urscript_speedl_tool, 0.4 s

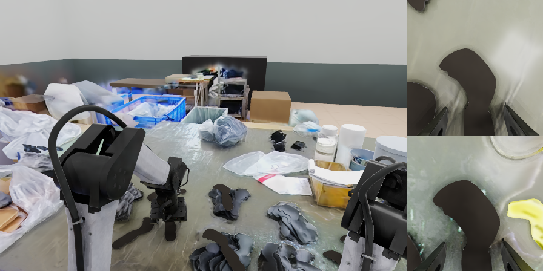R 456 544 497, -3 98 19, 99 1 11, 61. L -111 544 618, -5 91 40, 99 0 12, 65. Camera 560, 0 37 93, 100 0 0

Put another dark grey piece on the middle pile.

speedl(in_tool([0.001, 0.006, -0.003, -0.03, 0.02, 0.00]), a=5) # right
rq_move(198) # right
speedl(in_tool([0.001, -0.002, -0.001, 0.01, 0.00, 0.00]), a=5) # left
rq_move(196) # left
